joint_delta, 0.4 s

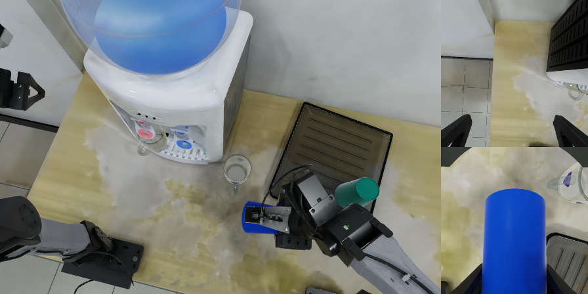R joints 46 73 54 -55 -7 -49, 162 -103 113, 8 29 -95, 99 9 11, 65. L joints 41 91 110 -88 18 36, 272 485 296, 44 -1 -90, 3 -100 2, 92. Camera 58 14 806, 34 8 -94, 22 -97 0

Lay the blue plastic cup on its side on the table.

R550409293852369702477
